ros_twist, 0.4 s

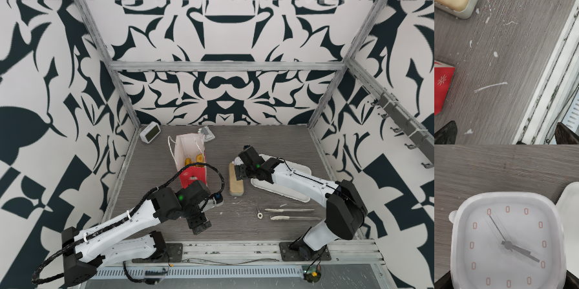R 327 -83 120, 54 10 -83, 19 -98 0, 90. L 105 112 159, 15 -38 -91, -93 -38 1, 91. Camera -131 69 882, 63 -1 -78, -1 -100 1

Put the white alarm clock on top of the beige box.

right_twist: {linear: {x: -0.039, y: 0.050, z: -0.082}, angular: {x: 0.01, y: -0.01, z: 0.04}}
right_gripper: {position: 0.049}
left_twist: {linear: {x: 0.000, y: 0.000, z: 0.000}, angular: {x: 0.00, y: 0.00, z: 0.00}}
left_gripper: {position: 0.092}
